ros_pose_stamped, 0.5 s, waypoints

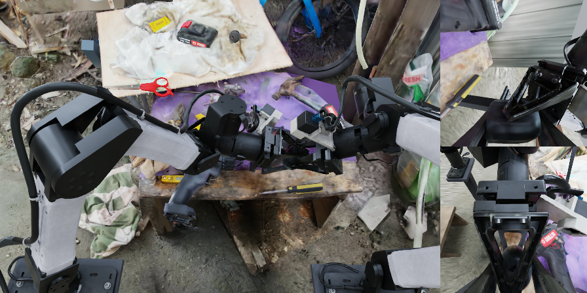R 248 -156 133, 12 78 -61, 99 -10 7, 41. L 244 -160 128, -9 -97 -22, -9 -21 97, 54. Camera -117 -5 703, 56 1 -83, 2 -100 0
right_pose: {position: {x: 0.2482, y: -0.1561, z: 0.1330}, orientation: {x: -0.653, y: -0.615, z: -0.349, w: 0.272}}
right_gripper: {position: 0.0411}
left_pose: {position: {x: 0.2445, y: -0.1600, z: 0.1277}, orientation: {x: 0.779, y: -0.063, z: -0.006, w: 0.624}}
left_gripper: {position: 0.0539}

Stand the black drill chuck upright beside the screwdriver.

right_pose: {position: {x: 0.2491, y: -0.1584, z: 0.1314}, orientation: {x: -0.658, y: -0.615, z: -0.346, w: 0.264}}
right_gripper: {position: 0.0322}
left_pose: {position: {x: 0.2456, y: -0.1610, z: 0.1296}, orientation: {x: 0.779, y: -0.064, z: -0.005, w: 0.624}}
left_gripper: {position: 0.0739}
